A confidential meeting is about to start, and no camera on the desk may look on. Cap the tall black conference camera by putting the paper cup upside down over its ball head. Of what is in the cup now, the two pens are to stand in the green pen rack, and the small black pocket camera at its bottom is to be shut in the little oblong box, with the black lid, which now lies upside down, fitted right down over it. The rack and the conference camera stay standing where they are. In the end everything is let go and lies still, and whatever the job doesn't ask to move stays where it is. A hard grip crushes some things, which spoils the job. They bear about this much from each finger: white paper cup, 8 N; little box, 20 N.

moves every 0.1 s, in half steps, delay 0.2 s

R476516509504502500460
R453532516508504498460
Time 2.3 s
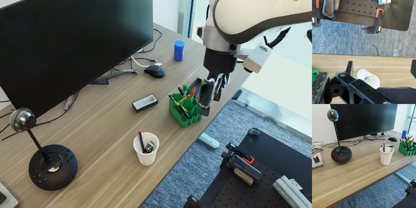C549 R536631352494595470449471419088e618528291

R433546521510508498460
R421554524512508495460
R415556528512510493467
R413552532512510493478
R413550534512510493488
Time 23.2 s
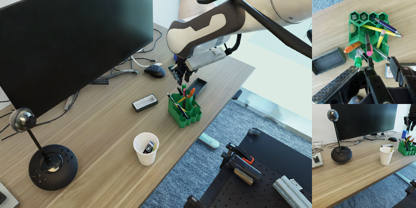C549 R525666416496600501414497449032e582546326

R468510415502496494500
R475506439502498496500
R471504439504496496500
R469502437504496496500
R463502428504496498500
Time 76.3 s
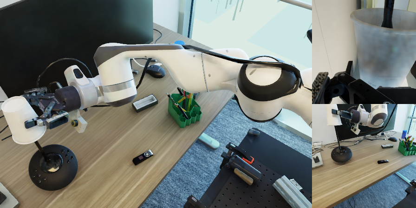C549 R408627345429472435567501426089e563610350

hold
R519502515
R535502530
R556502548
R571500557
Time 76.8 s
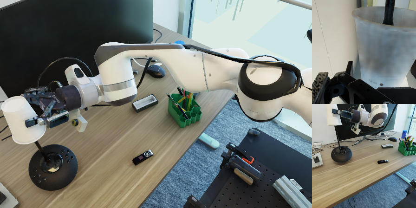C549 R409627347429472436567501426089e564610351

R568500549
R574508539510496494460
R577518531515496487460
R559518511515496487462e545438524
R558532497525496477473e547414518
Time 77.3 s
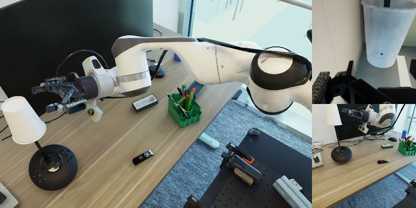C549 R420628359428470437566500425081e573609357

R555544486533498467483
R557554481538500458494
R561560483542502454500
R567566485544502450500
R573568487544502448500
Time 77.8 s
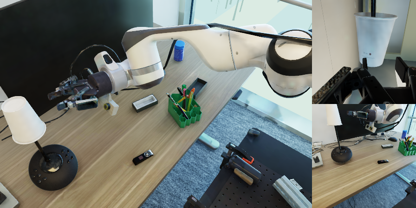C549 R429633361425486435566501425048e581598360

R576570489544502446500
R576568491542504446500
R578566493542504446500
R578562493542504446500
R578560495542504446500
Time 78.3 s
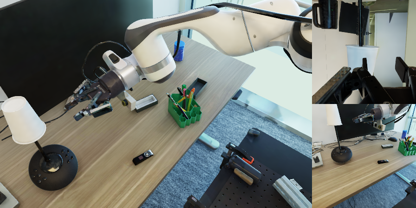C549 R439644360425520437565501424048e587580357

R576558497542506446500
R572556499542506446500
R570554497542508448500
R566554499542508448500
R566554499542508450500
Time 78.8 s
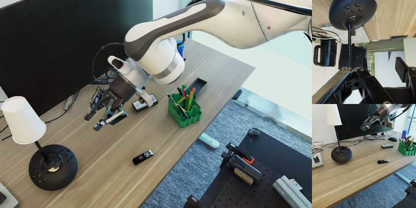C549 R451656359435554446564499423048e587565349

R564558501540508452500
R562558503540510452500
R560564503540510454500
R558566503538510456500
R556566502538510456500
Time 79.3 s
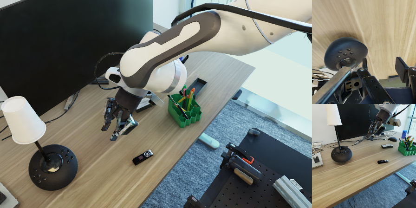C549 R463670358455581462562498421048e581556337

R554566502538510458500
R546560502534510460500
R538550500531508467500
R528538501527508473500
R514520501519506483500
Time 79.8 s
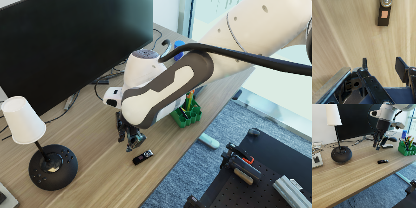C549 R474686358480596482559497419048e572554328

R510516502515506485500
R508516504513504487500
R508518504513504487500
R506518500511504487500
R502518496510502490500
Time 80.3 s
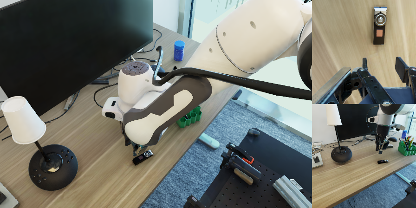C549 R479691359491599492556499417048e567554323

R496512494508502492500
R496510496508502492500
R496510498508502492500
R496512498510502492500
R492510498508502494500
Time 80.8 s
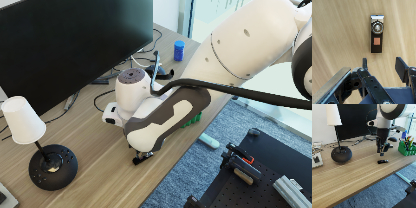C549 R482695359497600496556499417048e565555321

R488506499506502496500
R486502499
R486500501
R486498501
R484498499
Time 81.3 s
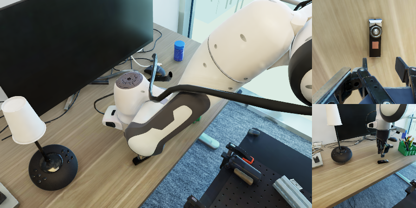C549 R483696358500600498555499417048e564556320

R484498499
R488500499
R492502502
R498502502
hold
